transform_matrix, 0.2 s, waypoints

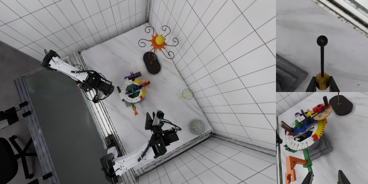R 361 -194 234, 19 81 -56, 85 -42 -32, 38. L 152 99 96, 0 -13 -99, -52 85 -11, 20. Camera 297 -149 976, 8 16 -98, 89 -45 0
right matrix: 0.494 0.848 0.190 0.361 0.412 -0.421 0.808 -0.194 0.766 -0.321 -0.557 0.234; gripper: 0.038
left matrix: -0.856 -0.516 0.004 0.152 -0.512 0.849 -0.131 0.099 0.065 -0.114 -0.991 0.096; gripper: 0.020

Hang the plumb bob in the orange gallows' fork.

right matrix: 0.491 0.849 0.194 0.361 0.414 -0.423 0.806 -0.194 0.767 -0.315 -0.559 0.233
left matrix: -0.772 -0.635 0.028 0.155 -0.608 0.725 -0.325 0.058 0.186 -0.268 -0.945 0.135; gripper: 0.000
